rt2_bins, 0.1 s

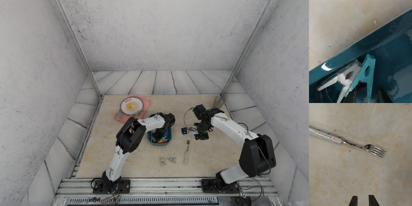R 246 -204 121, 0 8 -100, 100 0 0, 15. L 303 47 20, 10 18 -98, 85 -53 -1, 23. Camera -139 59 879, 67 0 -74, 0 -100 -1

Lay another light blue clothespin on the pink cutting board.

0 128 128 128 128 128 128 216 128 128 128 128 128 127 255
